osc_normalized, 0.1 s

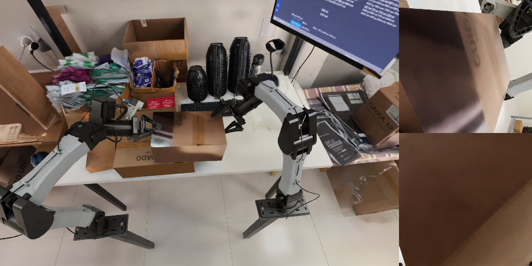R 293 -142 247, -32 86 -40, -34 -49 -80, 92. L 266 112 285, 18 -87 -47, -31 -50 81, 92. Camera -179 -32 907, 55 -3 -83, -10 -99 -3

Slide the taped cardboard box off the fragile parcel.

[0.003, -0.030, -0.012, 0.017, 0.008, -0.023, -1.00, 0.000, -0.037, 0.009, 0.028, 0.023, -0.010, -1.00]
